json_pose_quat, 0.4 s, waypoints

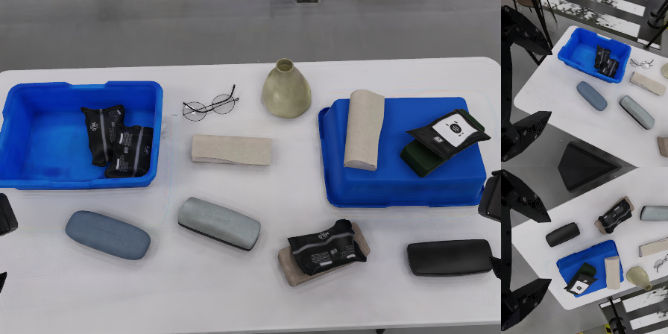R 353 -354 245, 43 1 -90, 84 -36 39, 104. L 347 363 245, 42 0 -91, -84 -38 -39, 104. Camera 136 7 852, 46 -1 -89, -3 -100 0
{"right": {"position": [0.353, -0.354, 0.245], "rotation": [0.121, 0.806, 0.551, 0.182], "gripper": 0.104}, "left": {"position": [0.347, 0.363, 0.245], "rotation": [0.121, -0.812, 0.543, -0.179], "gripper": 0.104}}

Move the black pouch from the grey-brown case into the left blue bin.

{"right": {"position": [0.383, -0.349, 0.236], "rotation": [0.164, 0.851, 0.380, 0.322]}, "left": {"position": [0.353, 0.220, 0.207], "rotation": [0.015, -0.807, 0.548, -0.220]}}
